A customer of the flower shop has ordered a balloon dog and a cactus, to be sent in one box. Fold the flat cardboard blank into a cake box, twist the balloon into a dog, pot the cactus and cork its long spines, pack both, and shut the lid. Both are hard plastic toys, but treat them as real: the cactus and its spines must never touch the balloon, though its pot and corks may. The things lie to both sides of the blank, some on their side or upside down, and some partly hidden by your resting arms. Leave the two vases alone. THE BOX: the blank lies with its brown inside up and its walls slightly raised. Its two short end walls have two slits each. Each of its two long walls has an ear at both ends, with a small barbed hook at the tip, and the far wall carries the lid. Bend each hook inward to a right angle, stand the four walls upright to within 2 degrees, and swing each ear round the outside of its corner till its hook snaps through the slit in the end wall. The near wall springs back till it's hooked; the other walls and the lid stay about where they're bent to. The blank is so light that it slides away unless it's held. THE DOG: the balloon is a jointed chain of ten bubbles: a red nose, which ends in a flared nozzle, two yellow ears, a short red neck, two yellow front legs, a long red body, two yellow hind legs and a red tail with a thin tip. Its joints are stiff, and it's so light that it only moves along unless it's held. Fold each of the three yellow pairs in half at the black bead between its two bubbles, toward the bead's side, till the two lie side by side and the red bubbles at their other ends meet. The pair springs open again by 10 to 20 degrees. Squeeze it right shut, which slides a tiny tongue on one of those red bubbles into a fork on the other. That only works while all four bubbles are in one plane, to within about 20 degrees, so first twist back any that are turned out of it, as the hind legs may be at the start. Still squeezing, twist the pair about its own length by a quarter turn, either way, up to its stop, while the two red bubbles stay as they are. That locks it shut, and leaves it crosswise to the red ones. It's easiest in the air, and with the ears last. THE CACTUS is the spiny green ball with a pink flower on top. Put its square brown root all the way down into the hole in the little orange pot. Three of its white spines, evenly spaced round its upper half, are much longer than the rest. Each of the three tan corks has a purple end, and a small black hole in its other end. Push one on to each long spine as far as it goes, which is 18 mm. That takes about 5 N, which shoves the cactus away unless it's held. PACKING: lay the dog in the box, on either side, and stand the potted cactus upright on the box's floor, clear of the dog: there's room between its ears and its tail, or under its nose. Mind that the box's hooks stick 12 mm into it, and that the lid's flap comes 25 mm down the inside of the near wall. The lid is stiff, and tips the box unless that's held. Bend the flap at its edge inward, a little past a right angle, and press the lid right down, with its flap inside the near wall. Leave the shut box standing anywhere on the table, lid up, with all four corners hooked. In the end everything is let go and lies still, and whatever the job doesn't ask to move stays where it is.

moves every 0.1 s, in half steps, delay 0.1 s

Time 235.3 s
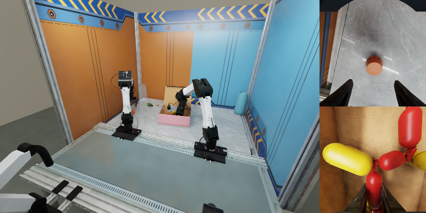C523 R541646537476597507520498598025 L433637580500600509600500506080

R503510503 L501524502
R503502501 L502546506
R503502501500502500514 L504560509
R503504501500502500514 L503566514
R503504501500502500512 L499570515
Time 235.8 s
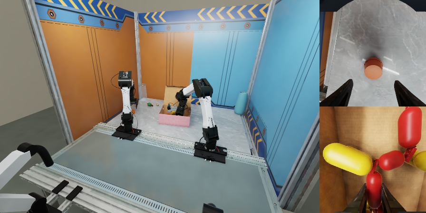C523 R541646537476597507520498598031 L434642579500599510600500506080

L499570513
L498550511
L500532511
R507480497 L498520507
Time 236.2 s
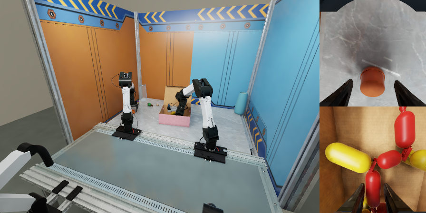C523 R540647537476597508520497598038 L434649581500599511600500506080

R511460496 L499518503
R507430495 L499520498
R501402502 L499520496
R498390507 L499520496
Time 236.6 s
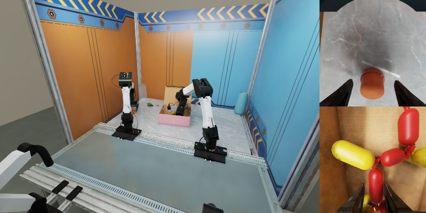C523 R541644536477597505520500598038 L434649582499599512600500506080

R502392499 L499520496
R504404492 L499520496
R505416490 L499520496
R505426490 L499520496
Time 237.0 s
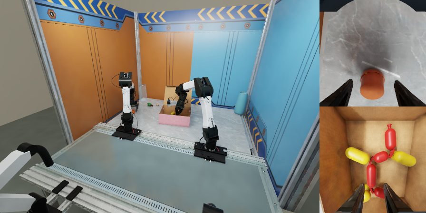C523 R540634538476597506520499598038 L434649582499599512600500506080

R505432492 L499516496
R504436492 L499508498
R502436495
R502438495507500502500
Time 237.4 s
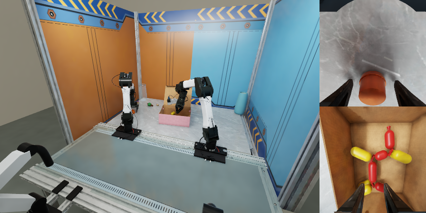C523 R540629537477597505520500598038 L434652581499600510600500506080

R501438497507500502500
R501438497507500502500
R504442499507500502500
R503452497507500502500
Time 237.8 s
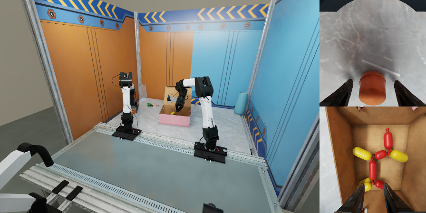C523 R540626538477597505520500598038 L434652581499600510600500506080

R503458497507500502500
R503460497507500502500
R504460499507500502500
R504460499507500502500
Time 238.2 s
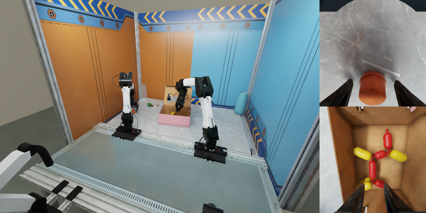C523 R540625537477597504520500598038 L434652581499600510600500506080

R502460499507500502500
R502460499507500502500
R500460500510500503500
R500460500510500503500
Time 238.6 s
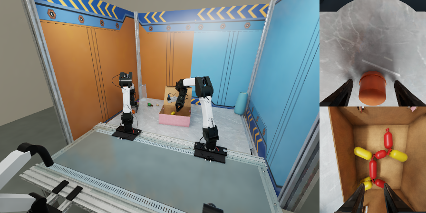C523 R540625537477597504520501598038 L434652581499600510600500506080

R502460499507500502500
R504462499507500502500
R504462499507502502500
R503460501510500503500
R502460499508500504500
R502462499507500502500
R501462497507500502500
R502462499507500502500
R502462499510500503500
R503462501510500503500
R502462499507500502500
R503462497507500502500
R501462497507500502500
R502462499507500502500
R502462499507500502500
R503460501507500502500
R503462501510500503500 L500500500500500500460
R503462501510500503500 L500500500500500500460
R502462499507500502500 L500500500500500500460
R501464497507500502500 L500500500500500500460
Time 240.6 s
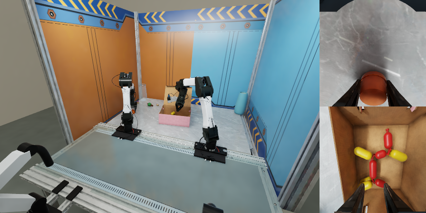C523 R540625537477597504520501598038 L433652581499600510600500506049

R501464497507500502500 L500500500500500500460
R502462499507500502500 L500500500502500499460
R498440484512504521540 L502454499
R494416468515506541540 L501408497
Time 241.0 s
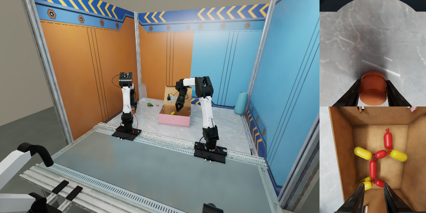C523 R540625537477597504520501598047 L433651581499600510600500506049

R491394454520508559523 L513370489500502496490
R485380459523510568500 L526348473501502491490
R475382462523510573500 L552360440496506482490
R471390462521508573500 L576380412488508473490
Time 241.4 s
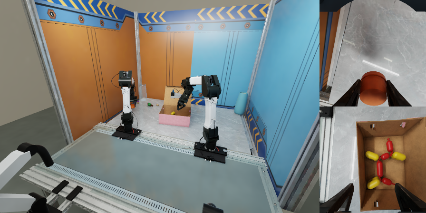C523 R541614529455589511525501597079 L435634583500599512600500505049

R471394462519508574500 L595404394482508464490
R473390461522506575500 L604414390481508460490
R473384461524506576500 L609416393485508459490
R472378459524506576500 L610412395486508456490
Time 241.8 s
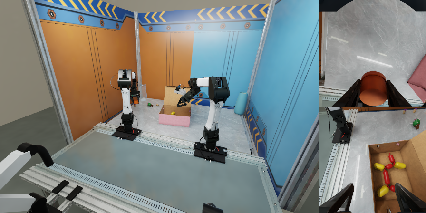C523 R540606522433572518531505595079 L445622573511599506599489500049

R474376460524506576500 L611410397486506456490
R477374462526506576500 L609410397485506454490
R481374460526506574500 L608412395485506454490
R483370460527506573500 L608412395485506454490
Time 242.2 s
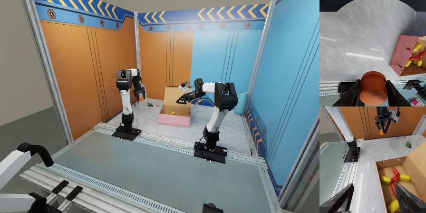C523 R537594513413539529535510593079 L463609558531595498595469494049

R487364460527508573500 L608410395484504452490
R491360459528508575500 L609408397484504452490
R492356456530510574500 L608408400482504453490
R493352452531510576500 L606406401482504453490
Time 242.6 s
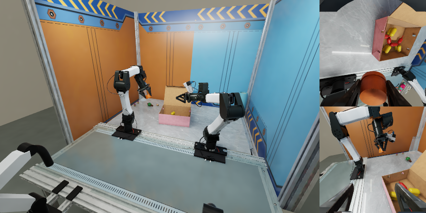C523 R536585506407508536536517591079 L479597544547588491587452491049

R501372468528510558500 L605406403482504451490
R511394485524512540500 L603404406482504451490
R516420496520512525500 L605402409482504451490
R515442499516510515500 L605398416484504451490
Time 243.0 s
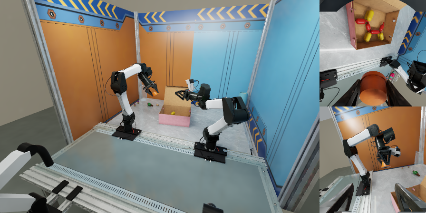C523 R533575501408485535532520593079 L495587529560578481578438490049

R513454500515510511500 L606396418485502448490
R513458500514510510500 L605392420485502448490
R511462500514510510500 L605388420484504446490
R511462500514510508500 L605388422484504446490
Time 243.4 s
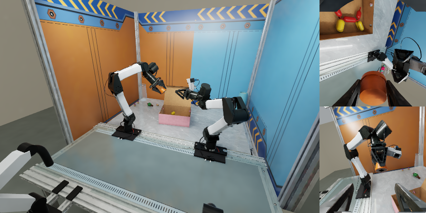C523 R533573501408482536532520593079 L510576515571565474565425491049

R511464500514510508500 L576414452488502457490
R511466500512510508500 L544438481493498469490
R511466500512510508500 L518460504497494480490
R511466500512510508500 L508472505500496483490
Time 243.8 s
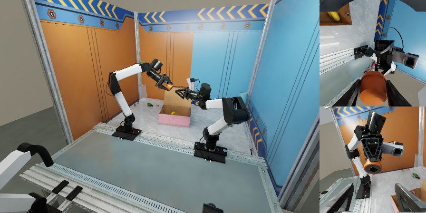C523 R533572501408482536532520593079 L521567506579552468554416495049

R513466500514510508500 L505476502503498484490
R513466500514510508500 L503478503503500486490
R513466500514510508500 L501478502505500485490
R511466500514508508500 L500478500505502485490
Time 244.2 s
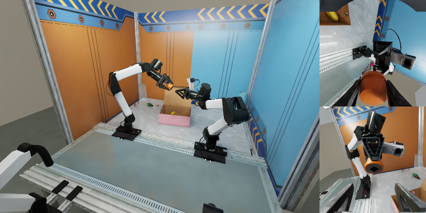C523 R533572501409481536532520593079 L521567507580551468554416498049

R510466498514508508500 L500478500505502485490
R510468498513508506500 L500478500505502485490
R511470500511508507500 L500478500505502485490
R511470500511508507500 L500478500505502485490
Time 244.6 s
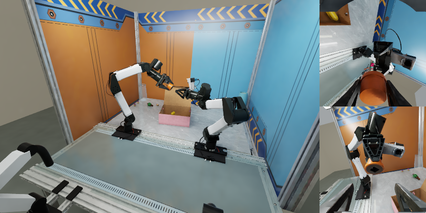C523 R533572501409481536532519593079 L521567507580551468553415498049

R511470500511508507500 L500480500504502488490
R511470500511508507500 L499482498503502490490
R511470500511508507500 L501488497502502493490
R509472501511508507500 L501494497
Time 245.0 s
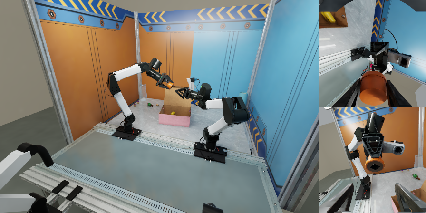C523 R533571501409480536532519593079 L521565507582549470550413496049

R508476499508508505500 L500494496
R504484500505506502500 L499496496
R503490501 L499496496
R501494502 L499496496
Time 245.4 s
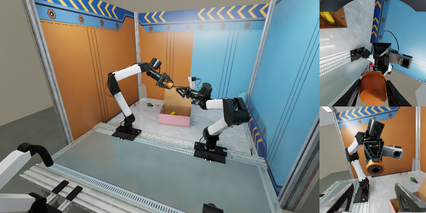C523 R534569501410477538534516592079 L522565507582548470549413496049

R501494502 L499496496
R501496502 L499496496
R501496502 L499496496
R501496502 L499496496
R501496502 L499496496
R501496502 L500498496
R501496502
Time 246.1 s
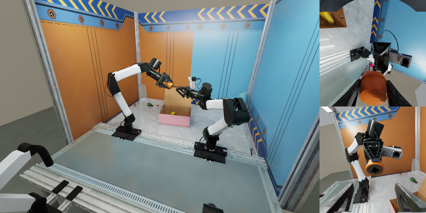C523 R534569501410477538535516592079 L521564507583547470548413496049

R501496502
R501496502
R479488512503500501500
R460482519
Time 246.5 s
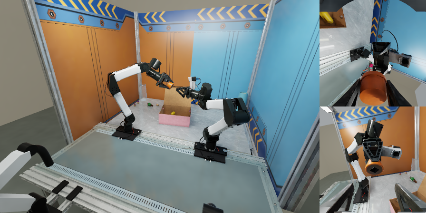C523 R535569501411477539535517592080 L522564507583547470548412495049

R461482521
R465482522
R474482521506502500500
R471484519
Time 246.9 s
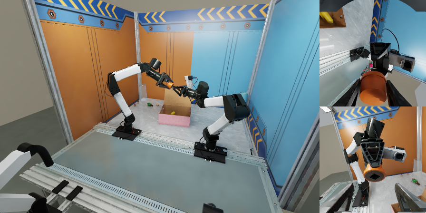C523 R529567503410477538534517592080 L522564507583547469548412496049

R476488515
R478488510
R482486509
R480486510
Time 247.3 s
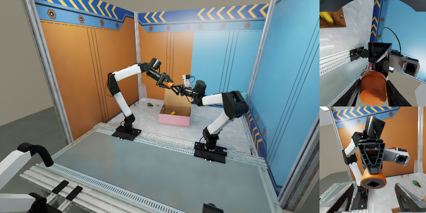C523 R525566506410477537534516592080 L522564507583547469548412496049

R480488510
R479490508
R483492506
R489492504
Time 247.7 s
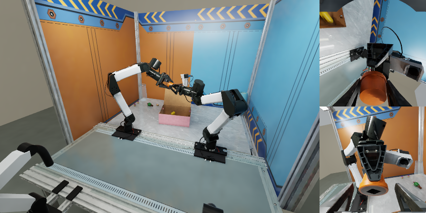C523 R522565507410477538535516592080 L522564507583547469548412496049

R493494503
R494492502
R494494500
R494494500
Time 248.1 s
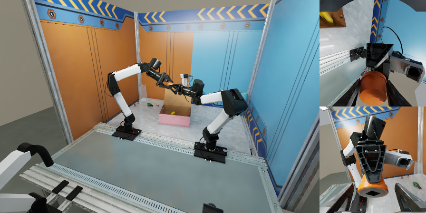C523 R522565507411477538535516592080 L522564507583547469548412496049

R494494500
R494494500
R494494500
R496496500
R497496497
R497496497
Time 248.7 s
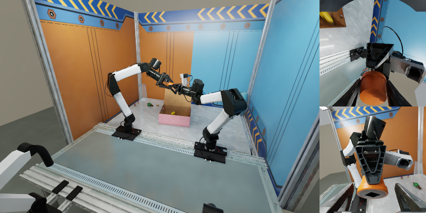C523 R522565508411477538535516592080 L522564507583547469548412496049

R497496497
R497496497
R497496497
R497496499
R497496499
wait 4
R497500499500500500460
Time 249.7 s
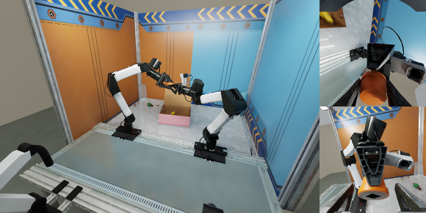C523 R521565507410476538535515592080 L522564507583547469548412496049

R499500498500500500460
R500500500500500500460
R501500502500500500460
R501500502500500500460
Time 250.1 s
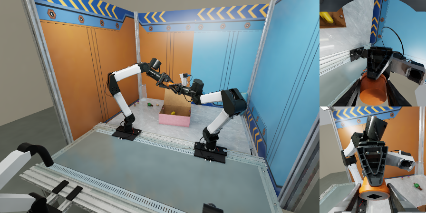C523 R521565507410476537535515593050 L522564507583547470548412496049

R501500502500500500460
hold
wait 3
L500500500500500500524
L500500500500500500524
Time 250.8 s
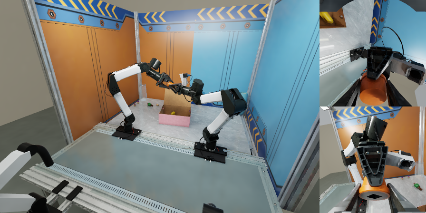C523 R521565507410476537535515593050 L521564507583547470548412496049

L500500500500500500521
R500496496
R502494495
R502494495
R503494497 L474488512
R502494495 L450474521
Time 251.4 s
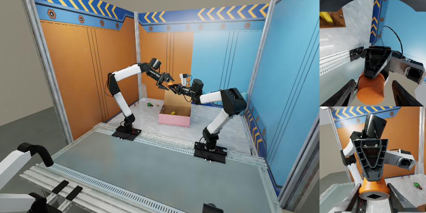C523 R521565508410477537535515593050 L521564507583547469548412496072

R502494495 L428460525
R502494495 L417450518503506501500
R509516512499498481490 L426492536500494513500
R517538528496498461490 L440542563497478527500
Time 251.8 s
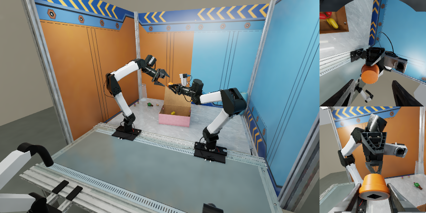C523 R521565508410478537534515593050 L512557514585545475546411496072

R524556540493498443490 L456588589491466540500
R521580544487494432490 L462602604491458544500
R517604540481492426490 L463608617492452548500
R520618537478492425490 L460608620494448547500
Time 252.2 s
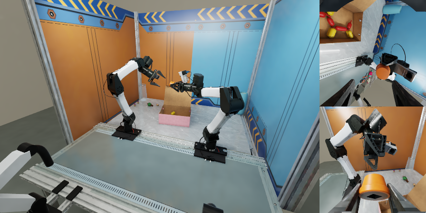C523 R525566516408499539539504592050 L506565528582556489556418507072

R524622529476492424490 L456604623496446546500
R529620526476492426490 L454602628498444546500
R533614526478494425490 L456598632500444545500
R540612526480494424490 L455598636500442545500
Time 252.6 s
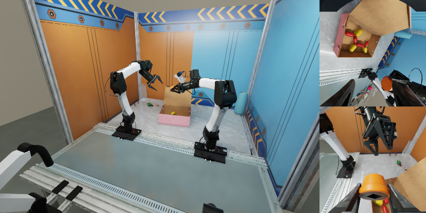C523 R527577525413533536538497593050 L501578545570571507567431525072

R543610524479496422490 L452598635500440545500
R546606521479496422490 L449596637500438545500
R546602519479496422490 L444594636500438547500
R548600518479496422490 L442592637500438547500
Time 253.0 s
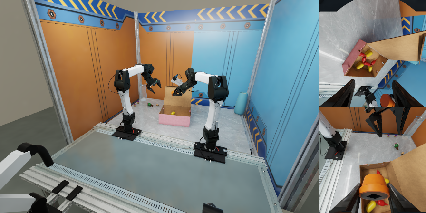C523 R532588534430563534535489593050 L496592564551583523570444544072

R547596517479496422490 L442588635502436546500
R551594517479498422490 L440576636505436543500
R554590518479498422490 L440568636508436544500
R556586519479500422490 L437566635508436544500
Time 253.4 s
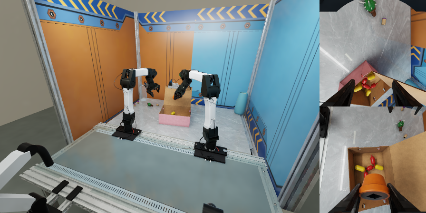C523 R535598540453583529530484594050 L492605580529591530567458562072

R560584518479500420490 L434570632506436545500
R561582515479500420490 L432572626504436545500
R563580515478500419490 L428574621501436549500
R565576514478500419490 L426576611499436549500
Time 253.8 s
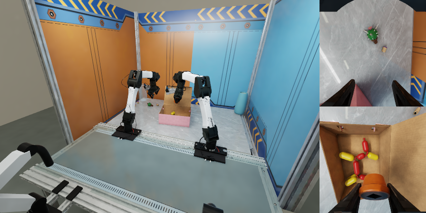C523 R539610550489596525522478595050 L488618605501593537551468579072

R555554499481500439490 L428592581490446548500
R548532480482500458490 L428608553480454548500
R539510468484500474490 L435582516478470538500
R528500472489500483490 L445546491482480530500
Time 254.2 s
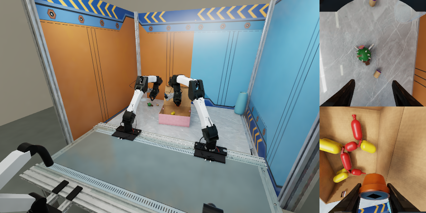C523 R542618554512597520517478596050 L485630622481591536537473589072

R521506475489498487490 L451512471486488525500
R517512472488498490490 L460494479493492520500
R515512473486498490490 L464498484494494519500
R515512473486498490490 L466500483494496517500
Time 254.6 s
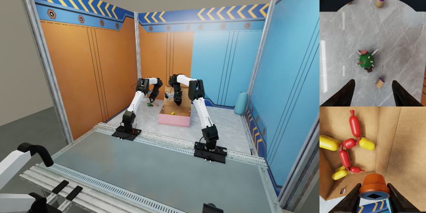C523 R544616554515597521516476596050 L482637623474592530532479592072

R515512473486500490490 L466500483492496518500
R515512473488500490490 L468500482492496518500
R515512473488500490490 L466500483494496517500
R514512475488500492490 L468498482494496517500
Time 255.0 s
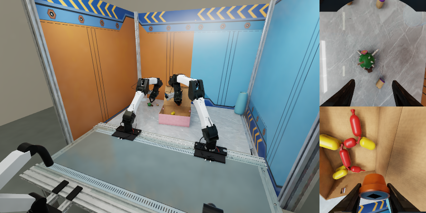C523 R544616553515597521516477596050 L482637623473592530532479592072

R514512474488498492490 L468500484494496517500
R514512474488498492490 L468498484494496517500
R514512474488500492490 L468498484494496517500
R514512475488500492490 L468498484494496517500
R514512475488500492490 L468498484494496517500
R514512475488498492490 L468498484494496517500
R514512475488498492490 L471500485493496515500
R514512475488500492490 L478500487493498511500
R514512475488500492490 L486500492496498506500
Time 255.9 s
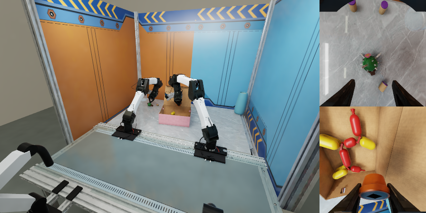C523 R544617553516597521516477596050 L480636621468590528532482593072

R514512475488500492490 L490502497
R514512475488500492490 L493502498
R514512475488500492490 L493502498
R514512475488500492490 L493504498
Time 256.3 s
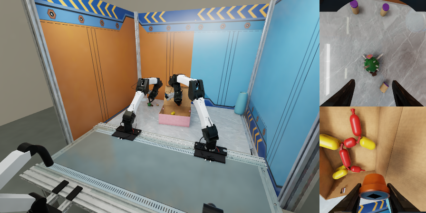C523 R544617553516597521516477596050 L479636621467590528532483593072

R512512476488498492490 L493504498
R509508479491498493490 L493504498
R505504485494500496490 L493504498
R503502490 L493504498
